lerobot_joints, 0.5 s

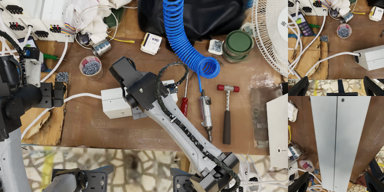R joints 42 105 104 -78 5 117, 293 14 207, 20 7 -98, -95 -24 -21, 93. L joints 12 78 99 -84 7 11, 279 269 321, 47 -2 -88, -2 -100 1, 93. Camera 107 -10 953, 24 1 -97, 4 -100 0
{"right_j1.pos": 41.8, "right_j2.pos": 104.9, "right_j3.pos": 104.0, "right_j4.pos": -77.9, "right_j5.pos": 4.9, "right_j6.pos": 117.3, "right_grip.pos": 100, "left_j1.pos": 12.1, "left_j2.pos": 78.1, "left_j3.pos": 99.4, "left_j4.pos": -84.4, "left_j5.pos": 6.8, "left_j6.pos": 11.4, "left_grip.pos": 99}

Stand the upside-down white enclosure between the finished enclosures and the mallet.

{"right_j1.pos": 40.3, "right_j2.pos": 104.1, "right_j3.pos": 102.3, "right_j4.pos": -77.2, "right_j5.pos": 6.0, "right_j6.pos": 117.2, "right_grip.pos": 100, "left_j1.pos": 12.1, "left_j2.pos": 78.2, "left_j3.pos": 99.4, "left_j4.pos": -84.4, "left_j5.pos": 6.8, "left_j6.pos": 11.4, "left_grip.pos": 100}
